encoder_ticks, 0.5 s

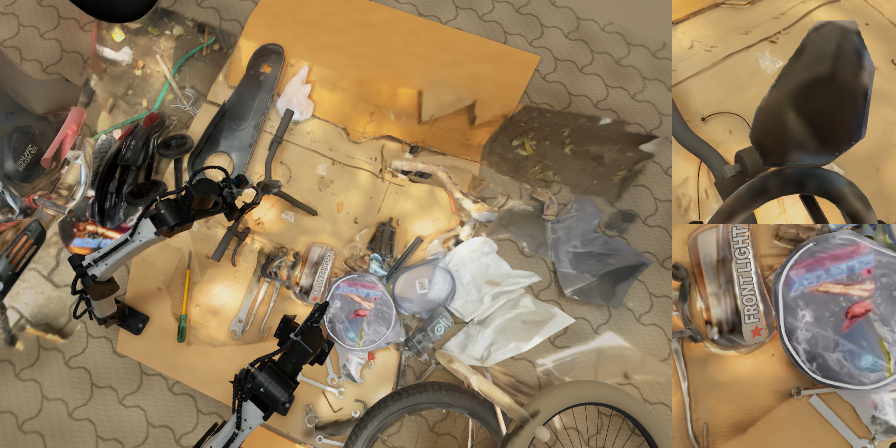R joints -14 78 97 -83 -5 -10, 276 -332 294, 45 -2 -89, -4 -100 0, 94. L joints -27 123 123 -40 2 3, 527 6 240, 66 -38 -64, -51 -86 -1, 70. Camera 374 -357 1244, 18 9 -98, 45 -90 0
1893,2931,3152,1101,1989,1930,94,1745,3446,3443,1596,2074,2082,70

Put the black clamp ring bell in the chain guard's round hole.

1893,2931,3152,1101,1989,1930,94,1917,3503,3412,1570,2062,2066,29
